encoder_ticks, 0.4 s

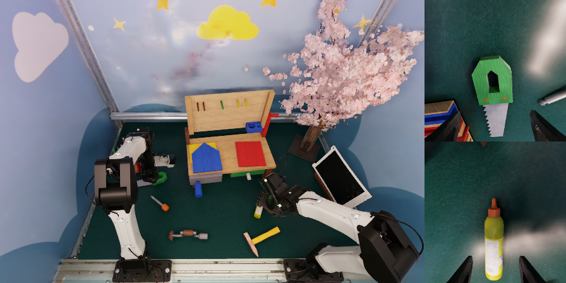R joints 35 76 38 -31 5 59, 230 -163 57, 33 12 -94, -39 -89 -25, 54. L joints 3 115 85 -61 0 79, 372 327 61, 0 -1 -100, -97 -25 0, 80. Camera -124 68 897, 63 -1 -77, -1 -100 1
2446,2916,2480,1690,2105,2718,54,2087,3360,3021,1358,2049,2944,80

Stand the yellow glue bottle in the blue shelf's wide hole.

2435,2972,2475,1747,2081,2702,54,2081,3375,2979,1420,2044,2894,80
